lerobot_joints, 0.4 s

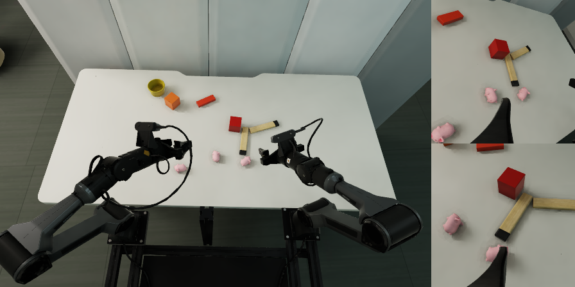R joints 23 61 -14 0 0 0, 239 -202 172, 68 29 -67, 36 -93 -4, 80. L joints -34 45 -27 -33 18 0, 198 120 288, 58 -62 -54, -35 -78 52, 79. Camera -189 25 1021, 47 -3 -88, -2 -100 2
{"right_j1.pos": 23.2, "right_j2.pos": 61.0, "right_j3.pos": -14.2, "right_j4.pos": -0.2, "right_j5.pos": -0.5, "right_j6.pos": 0.4, "right_grip.pos": 80, "left_j1.pos": -34.1, "left_j2.pos": 45.1, "left_j3.pos": -26.7, "left_j4.pos": -33.4, "left_j5.pos": 17.7, "left_j6.pos": 0.4, "left_grip.pos": 79}

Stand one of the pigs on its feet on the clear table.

{"right_j1.pos": 26.6, "right_j2.pos": 73.6, "right_j3.pos": -12.1, "right_j4.pos": -1.8, "right_j5.pos": -12.9, "right_j6.pos": 0.3, "right_grip.pos": 79, "left_j1.pos": -46.7, "left_j2.pos": 62.7, "left_j3.pos": -25.2, "left_j4.pos": -39.7, "left_j5.pos": -1.0, "left_j6.pos": -8.5, "left_grip.pos": 78}
